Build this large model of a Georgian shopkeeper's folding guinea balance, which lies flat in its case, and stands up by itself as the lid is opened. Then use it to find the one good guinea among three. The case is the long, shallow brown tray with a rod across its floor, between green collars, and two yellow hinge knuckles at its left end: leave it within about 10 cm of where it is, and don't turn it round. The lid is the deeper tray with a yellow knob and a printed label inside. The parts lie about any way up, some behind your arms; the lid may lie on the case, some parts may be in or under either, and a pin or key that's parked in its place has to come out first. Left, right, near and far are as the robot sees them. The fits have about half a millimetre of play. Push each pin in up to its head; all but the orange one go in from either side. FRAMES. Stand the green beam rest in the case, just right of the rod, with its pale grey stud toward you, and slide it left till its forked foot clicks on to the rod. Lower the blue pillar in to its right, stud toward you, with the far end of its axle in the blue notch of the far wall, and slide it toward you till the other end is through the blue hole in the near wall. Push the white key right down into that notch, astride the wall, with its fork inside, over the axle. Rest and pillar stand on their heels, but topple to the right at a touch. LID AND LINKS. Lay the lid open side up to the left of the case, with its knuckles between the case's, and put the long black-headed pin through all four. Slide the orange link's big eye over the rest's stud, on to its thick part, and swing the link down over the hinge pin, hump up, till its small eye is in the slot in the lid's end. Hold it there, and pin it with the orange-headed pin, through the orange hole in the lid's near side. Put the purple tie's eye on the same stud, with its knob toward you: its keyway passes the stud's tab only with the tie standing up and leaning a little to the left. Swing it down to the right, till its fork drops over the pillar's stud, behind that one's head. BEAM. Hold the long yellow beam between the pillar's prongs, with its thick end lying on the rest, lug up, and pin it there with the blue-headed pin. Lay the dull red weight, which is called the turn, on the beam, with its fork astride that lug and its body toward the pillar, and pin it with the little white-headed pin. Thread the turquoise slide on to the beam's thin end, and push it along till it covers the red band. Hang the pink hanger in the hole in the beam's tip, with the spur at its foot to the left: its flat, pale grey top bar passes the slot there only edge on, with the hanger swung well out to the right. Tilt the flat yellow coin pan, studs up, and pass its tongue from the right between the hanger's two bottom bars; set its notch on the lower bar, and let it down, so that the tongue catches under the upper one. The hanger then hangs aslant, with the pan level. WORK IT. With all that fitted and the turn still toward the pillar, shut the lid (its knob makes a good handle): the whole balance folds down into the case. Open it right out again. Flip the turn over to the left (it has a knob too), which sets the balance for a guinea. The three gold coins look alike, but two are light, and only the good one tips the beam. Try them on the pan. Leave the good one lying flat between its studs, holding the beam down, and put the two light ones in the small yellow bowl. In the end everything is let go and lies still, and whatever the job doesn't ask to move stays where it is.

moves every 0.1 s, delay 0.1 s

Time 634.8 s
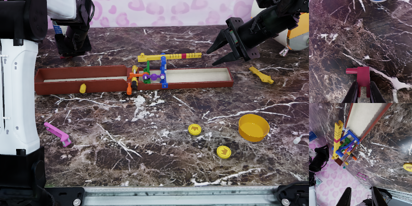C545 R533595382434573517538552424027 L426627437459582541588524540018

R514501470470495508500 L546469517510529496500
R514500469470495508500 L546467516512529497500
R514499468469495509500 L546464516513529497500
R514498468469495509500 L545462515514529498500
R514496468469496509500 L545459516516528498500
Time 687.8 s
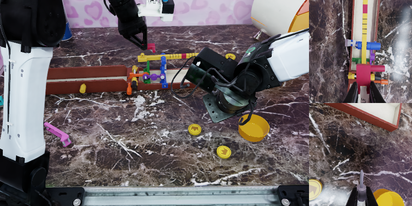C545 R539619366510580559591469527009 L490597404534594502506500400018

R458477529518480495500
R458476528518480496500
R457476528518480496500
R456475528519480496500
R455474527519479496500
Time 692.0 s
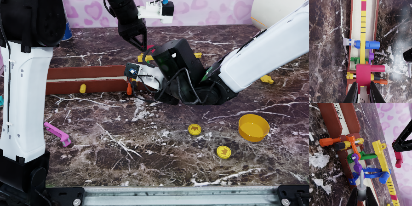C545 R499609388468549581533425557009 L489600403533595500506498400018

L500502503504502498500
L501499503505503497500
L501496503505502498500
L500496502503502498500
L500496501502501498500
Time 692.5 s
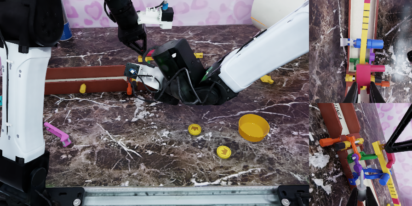C545 R499609388468549581533425557009 L489602403533594501504500400018

L500496501
L500496501
L500496501
L500496501
L500496501
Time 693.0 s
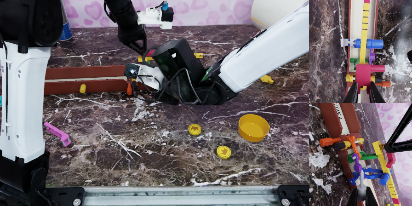C545 R500609388468549581533425558009 L489602403534594502504501400018

L500497501
L500497501
L501497500
L501497500
L501497500
L501498500
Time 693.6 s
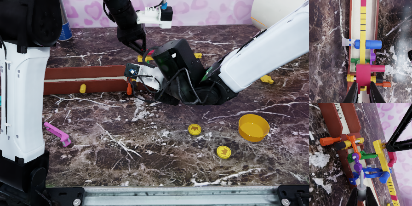C545 R500609388469549581533425558009 L489601403535594502504501400018

L501498500
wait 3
L500499501500501500500
L500500501501502500500
L500500502501503500500
L500500503501504499500
L500500503500503499500
L499501502
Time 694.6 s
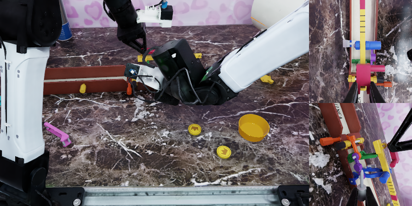C545 R500609388469549581533425558009 L489600404536593503501503400018

L499504501
L499507499
L499507499
L499507499
L499506500
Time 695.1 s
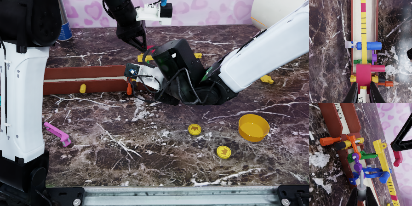C545 R500609388469549581533425558009 L489599404537593503500504400018

L499506500
L500506500
L500506500
L500504500
L500502500
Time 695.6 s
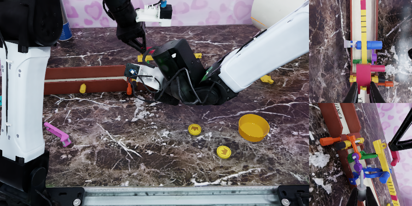C545 R500609388469549581533425558009 L489601404536593502500502400018

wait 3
L501500498
L502500497
L502500497
L502500497
L502500497
L502500497
L501500497
L500499498
L500497499
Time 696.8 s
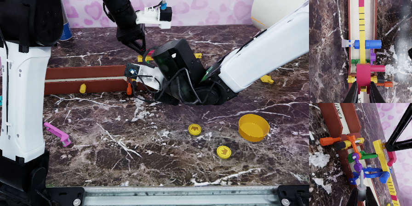C545 R500609388469549581533425558009 L489602403535594500500500400018

L500496500
L500495500
L500495500
L500495500
L500496500
L500498500
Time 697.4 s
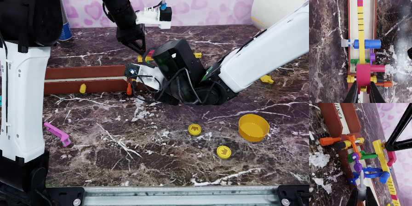C545 R500609388469549581533425558009 L489601403536593501500501400018

hold
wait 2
L499502501500499501500
L498502502500498500500
L498503502
L498504502
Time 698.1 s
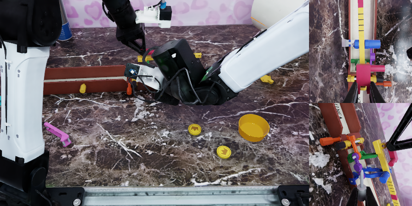C545 R500609388469549581533425558009 L489602403536593501501501400018

L499503502
L499504502
L500505502
L499506501
L499508501
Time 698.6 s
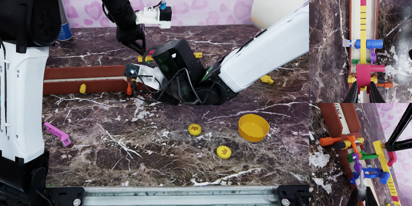C545 R500609388469549581533425558009 L489602404536593503502502400018

L498509500
L499510501
L499511501
L499511501
L499511501
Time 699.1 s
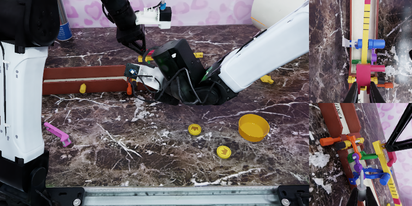C545 R500609388469549581533425558009 L489602404537593503502503400018

L498511501
L498511501
L498511501
L499510500
L499510500
L499510500
L499510500
L499510500
L499510500
L498510501
L498510501
L500503500500502500500
L501495500502505499500
L502496500502505498500
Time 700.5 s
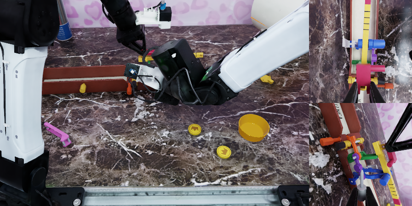C545 R500609388469549581533425558009 L489602404537593504501503400018

L502496500502505498500
L503497500502504498500
L502495500501503498500
L503493501502503498500
L503492501501502498500
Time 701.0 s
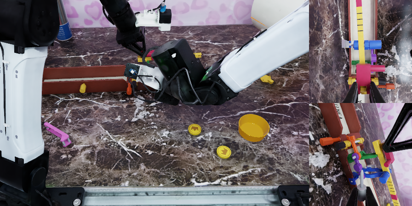C545 R500609388469549581533425558009 L489603404537593503499504400018

L503493501501502498500
L503492500501502498500
L503493501
L502493501
L501495501
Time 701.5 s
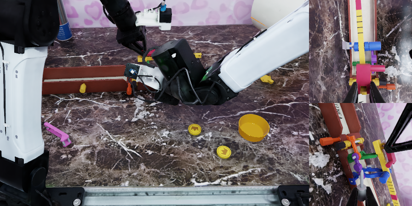C545 R500609388469549581533425558009 L490602404539592504497506400018

L500497500
hold
hold
hold
hold
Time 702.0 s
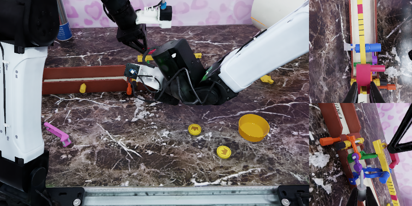C545 R500609388469549581533425558009 L490601404539592504496506400018

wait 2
L500500500500498501500
L500500499499498503500
L500500499498497504500
L498500499498496505500
L497504499498496505500
L497508498497497505500
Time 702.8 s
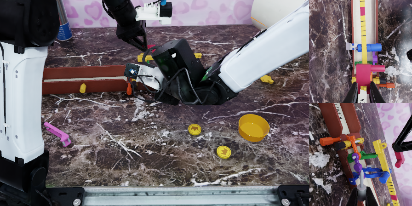C545 R500609388469549581533425558009 L490599404538592505499506400018

L498508498498498504500
L499508499498498504500
L499507499499499504500
L499507500499499503500
L499504500
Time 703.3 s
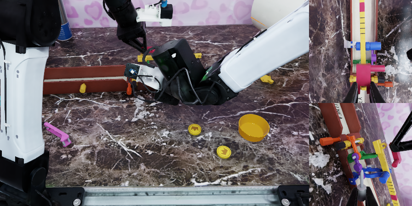C545 R500609388469549581533425558009 L490600404535593503500504400018

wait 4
L499501501499500499500
L497502501499499499500
L498503501
L500503500
L500504500
L500505500
L500507500
L500508499
L499509499
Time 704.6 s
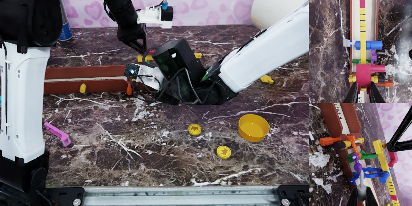C545 R500609388469549581533425558009 L489601404534594503501503400018

L500510499
L500509500
L500510499
L500508499
L500507499
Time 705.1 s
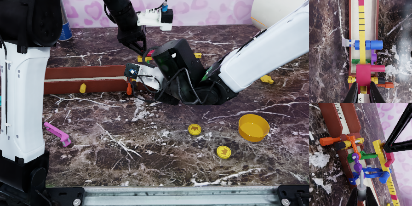C545 R500609388469549581533425558009 L489603404534594503501503400018

L500505500
L499505499
L499504499
L500503500
hold
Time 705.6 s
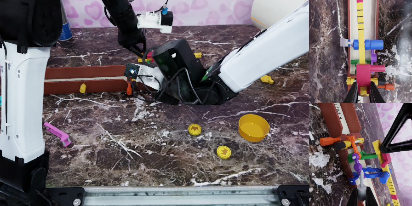C545 R500609388469549581533425558009 L489604404534594503501503400018

hold
hold
hold
hold
hold
hold
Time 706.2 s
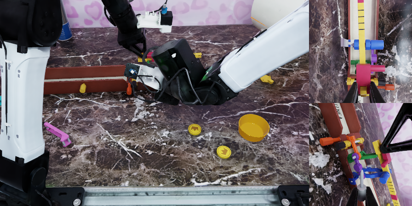C545 R500609388469549581533425558009 L489604404535594502501502400018

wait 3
L499500500500500500514
L499500500500500500509
L499500500500500500505
hold
hold
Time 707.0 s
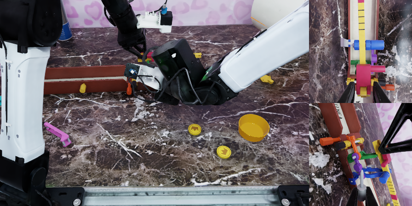C545 R500609388469549581533425558009 L489604404535594502501502400027

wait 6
L499495499
L497491500
L496486500
L495483500
L495474500
L495468499
L494466496497497496500
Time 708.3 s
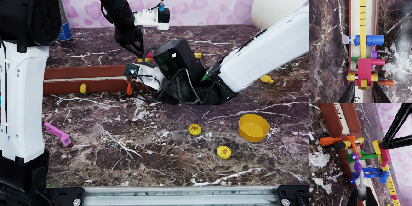C545 R500609388469549581533425558009 L487601404535594502502501400027

L493467492493492494500
L492475487488488492500
L493480485486485491500
L496483484485484490500
L497484485485483489500
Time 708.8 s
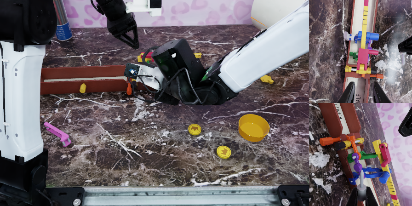C545 R500609388469549581533425558009 L483595403542591496515489402027

L497485484485483488500
L497486483485482488500
L497484484486482488500
L498482485487482488500
L499482488488482488500
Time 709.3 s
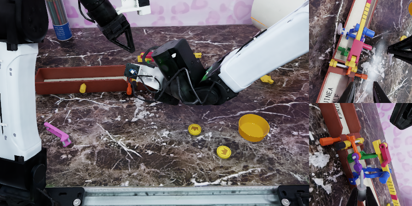C545 R500609388469549581533425558009 L480596398554583488534465412027

L499484489488482488500
L499486491489482487500
L499486491489482487500
L499487492490482487500
L500487494490483488500
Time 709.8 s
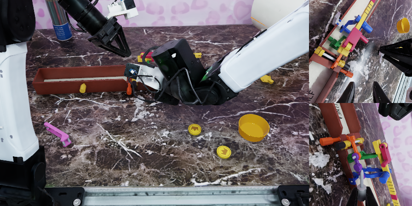C545 R500609388469549581533425558009 L478597393566574486547445431027

L500488494490483488500
L499490495490483488500
L498492494490482488500
L498492495490482488500
L499493496491482488500
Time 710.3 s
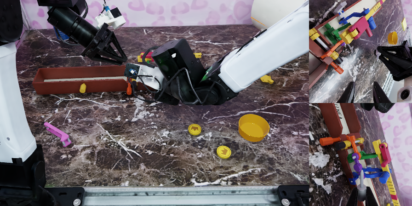C545 R500609388469549581533425558009 L475600389577563489553428455027

L499494498491482488500
L498498498491482488500
L498500499491482488500
R498500499495505503500 L499495502495488491500
R495500499490509506500 L502489506500493494500
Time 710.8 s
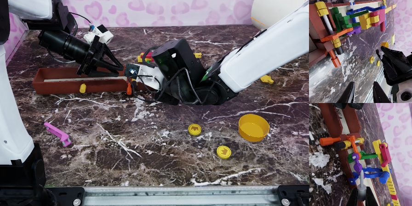C545 R500609388469549581534426558009 L473605385585553497552416482027

R495500501485514509500 L503484509504497496500
R497504500483516509500 L503485506504499497500
R501510498481517508500 L502486503504499498500
R504513497479517507500 L502487502504500498500
R505514496479517506500 L502488502504500498500
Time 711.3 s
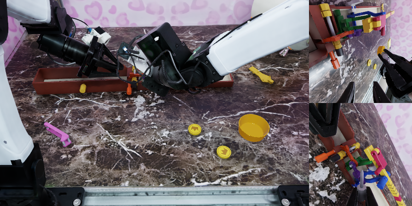C545 R496606390475558578555442560009 L474603386586551500550415482027

R504513496479517507500 L501493501
R503513495478516508500 L501497501
R504514495478516508500
R504513494478516508500
R503512493478516508500
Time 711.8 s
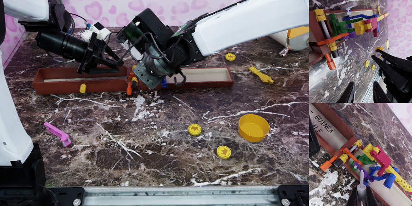C545 R494606391482570569573463557009 L474601387587550501549415481027

R502512492478516508500
R502512492478516508500
R502512492477516508500
R502511492477516508500
R502511492477516508500
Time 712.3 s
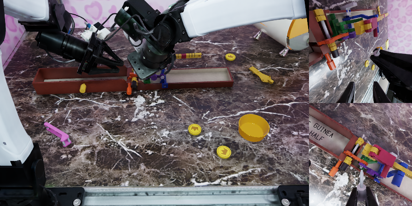C545 R492607392483581556587486546009 L474601387587550501549415481027

R502510491478516508500
R501510490478516508500
R501510490477516508500
R500509490477516508500
R501509490477516508500
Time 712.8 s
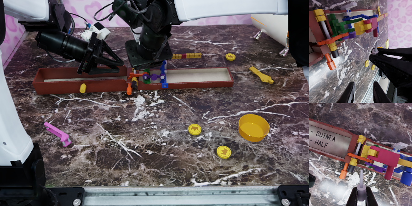C545 R489607393481589542596507528009 L474601387587550501549415481027

R501509489477516507500
R500509489477515507500
R500508489477515508500
R500508489477516508500
R502508488482511505500
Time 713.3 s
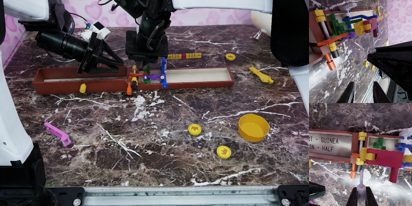C545 R487607393475593527597524505009 L474601387587550501549415481027

R502508488487506502500
R503508487491502499500
R504507490493501498500
R503506492495500498500
R503506492496499498500
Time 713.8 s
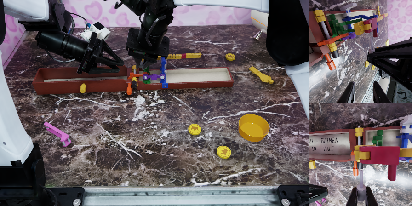C545 R488607392474594521596528496009 L474601387587550501549415481027

R503506494496499498500
R503505495497499499500
R502504497
hold
hold
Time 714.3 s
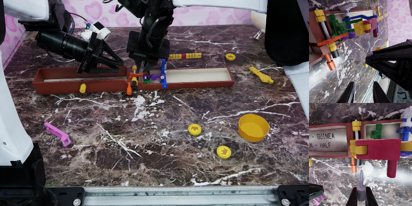C545 R488608390475595517596527496009 L474601387587550501549415481027

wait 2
R501500503
R500500506
R500500505499500500500
R499498508
R499496510498500501500
R498495508
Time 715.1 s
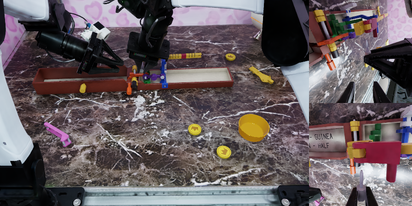C545 R488609391475596516596526494009 L474601387587550501549415481027

R498496505
R500498501
R499498501
R498497502
R497497502
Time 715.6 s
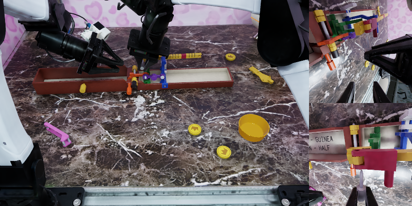C545 R488609392475596514596526493009 L474601387587550501549415481027

R498497502
R499498501
hold
hold
hold
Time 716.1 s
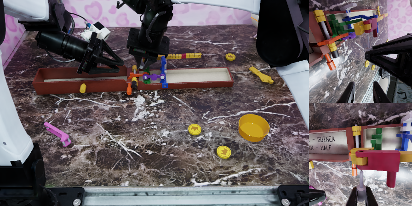C545 R488608393474595515596527495009 L474601387587550501549415481027

hold
R500500502
R500500501
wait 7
R502500500
hold
R502500500
R503500500
R503500500
hold
R500498501
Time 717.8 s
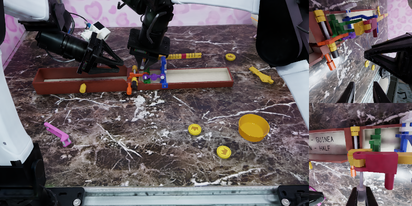C545 R489609393475596514596526494009 L474601387587550501549415480027

R499496502
R498496503
R499496504
R499496505
R498496506
R498496506
R497496506
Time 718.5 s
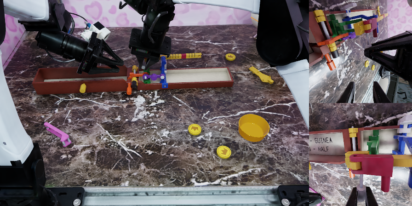C545 R489608394474596515596527495009 L474601387587550501549415480027

R498499504
R498501503
R499503502
R499503502
R499503502
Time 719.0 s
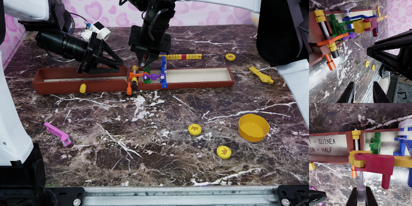C545 R489607395474595515596527495009 L474601387587550501549415480027

R499503502
R500502501
hold
hold
hold
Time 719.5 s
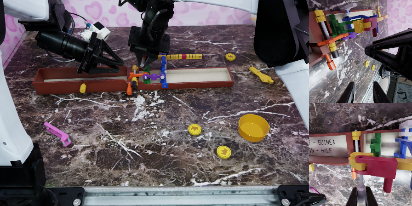C545 R488608395474595515596527495009 L474601387587550501549415480027

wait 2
R500500500500500499507
R500499500
R500499501
R500500502
R500500503
R500500503
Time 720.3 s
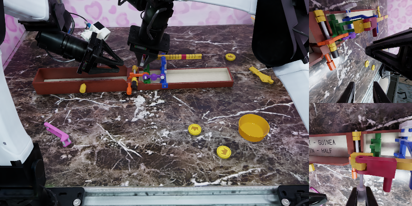C545 R488608395474596515596527495009 L474601387587550501549415480027

R501500503
R501500504
R501500503
R501500502
hold
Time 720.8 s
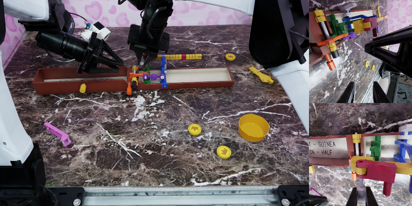C545 R488608396475596514596526494009 L474601387587550501549415480027

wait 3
R500500502
R500500504501501500500
R500501506
R501501506502501500500
R501501507
R500501507502501500500
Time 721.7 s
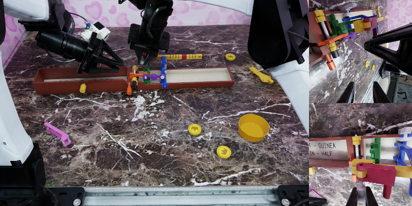C545 R488608398475596515596526494009 L474601387587550501549415480027

R499501508503502500500
R499501509503502500500
R499501509503502500500
R499501509503502500500
R499501508
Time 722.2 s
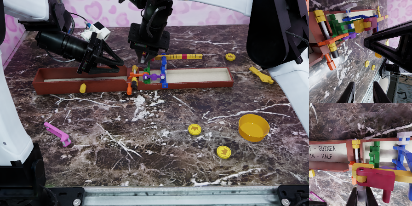C545 R488608399475595517596526494009 L474601387587550501549415480027

R499501508
R499501507
R500501505
R500501503
R500501503
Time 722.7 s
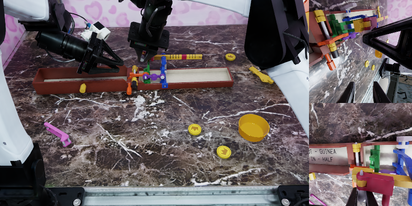C545 R488608401475595518596526494009 L474601387587550501549415480027

R500501502
R500501502
R500501502
hold
hold
